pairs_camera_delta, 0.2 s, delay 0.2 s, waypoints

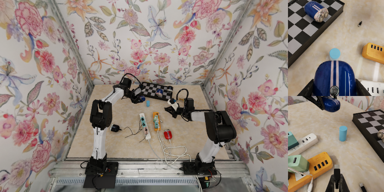R 177 105 945, -79 -6 61, 50 -64 59, 8. L -28 24 983, 68 30 67, 36 66 -66, 57. Camera 890, -1 -64 -77

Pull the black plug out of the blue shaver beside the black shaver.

R: position x=+90 y=+15 z=+65 rotation rx=-0.5 ry=+10.2 rz=+6.0 grip=-8 | L: position x=+60 y=-99 z=+69 rotation rx=+5.8 ry=-20.8 rz=-28.4 grip=-10
